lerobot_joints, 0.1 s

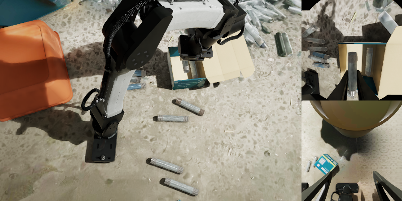R joints -12 78 97 -84 -6 -12, 277 -273 307, 44 0 -90, 1 -100 0, 94. L joints 35 111 84 -70 -18 -62, 246 463 88, -26 20 -95, 96 13 -24, 19. Camera 145 1 750, -1 42 -91, 100 3 0
{"right_j1.pos": -12.3, "right_j2.pos": 77.9, "right_j3.pos": 97.2, "right_j4.pos": -83.8, "right_j5.pos": -5.6, "right_j6.pos": -11.8, "right_grip.pos": 100, "left_j1.pos": 34.8, "left_j2.pos": 111.0, "left_j3.pos": 84.4, "left_j4.pos": -69.7, "left_j5.pos": -18.0, "left_j6.pos": -62.3, "left_grip.pos": 21}

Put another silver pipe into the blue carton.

{"right_j1.pos": -12.3, "right_j2.pos": 77.9, "right_j3.pos": 97.2, "right_j4.pos": -83.8, "right_j5.pos": -5.6, "right_j6.pos": -11.8, "right_grip.pos": 100, "left_j1.pos": 35.2, "left_j2.pos": 111.0, "left_j3.pos": 80.4, "left_j4.pos": -65.3, "left_j5.pos": -18.0, "left_j6.pos": -61.8, "left_grip.pos": 7}
